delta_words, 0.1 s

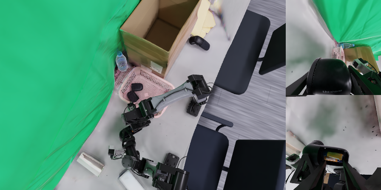R -34 1079 125, -19 94 -27, 87 29 41, 44. L -103 1109 91, -37 26 89, 11 -94 31, 76. Camera 1200, 0 96 27, 100 0 0

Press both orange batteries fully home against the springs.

R left 18 down 7 near 11 tipnear 1 tipleft 1 close 1 L right 12 up 10 away 9 tipaway 2 cw 3 tipleft 1 close 41
